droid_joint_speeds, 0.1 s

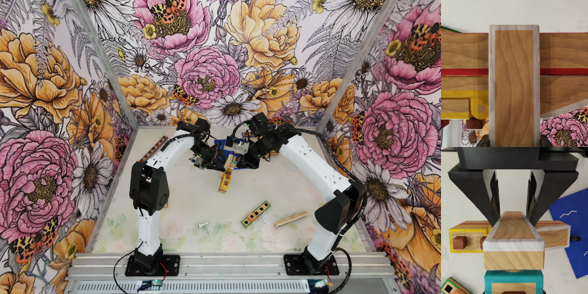R joints 33 103 109 -71 -19 -38, 319 -31 239, 15 49 -86, 97 -26 2, 31. L joints -23 117 108 -73 47 -101, 335 30 185, -20 -72 -67, 96 -27 0, 31. Camera -124 54 866, 64 -1 -77, -1 -100 1

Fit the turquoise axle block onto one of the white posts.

[-0.06, -0.03, -0.14, -0.43, 0.35, 0.06, 1.00, 0.11, -0.05, 0.01, -0.02, -0.05, 0.00, 1.00]
